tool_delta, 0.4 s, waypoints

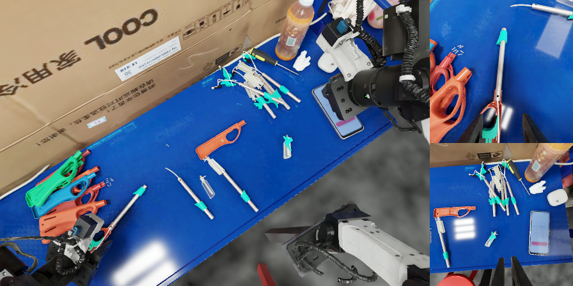R 215 501 253, -23 89 40, 86 0 51, 8. L -249 687 -12, 35 77 53, 85 -2 -53, 44. Camera 742, 1 96 29, 100 -1 0

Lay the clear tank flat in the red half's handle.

R500500500500500500501 L581558556526481448501
